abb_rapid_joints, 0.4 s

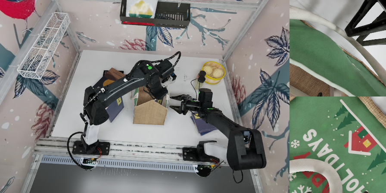R joints 8 70 26 5 -56 91, 258 -132 125, 32 88 -35, -65 -7 -75, 50. L joints -54 113 115 -75 5 -2, 254 -53 199, 9 -28 -95, -78 -61 11, 29. Camera -147 23 889, 49 0 -87, 5 -100 3
T_ROB_R: MoveAbsJ [7.5,70.3,25.5,5.5,-55.5,91.3], vmax, fine, tool0;
T_ROB_R: g_MoveTo 49.9;
T_ROB_L: MoveAbsJ [-53.7,112.7,115.3,-75.3,5.5,-2.3], vmax, fine, tool0;
T_ROB_L: g_MoveTo 29.4;

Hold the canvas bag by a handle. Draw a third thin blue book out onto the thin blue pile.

T_ROB_R: MoveAbsJ [11.1,72.9,25.7,11.3,-51.2,95.9], vmax, fine, tool0;
T_ROB_R: g_MoveTo 50.3;
T_ROB_L: MoveAbsJ [-54.1,113.8,110.9,-71.0,4.6,-2.4], vmax, fine, tool0;
T_ROB_L: g_MoveTo 26.4;
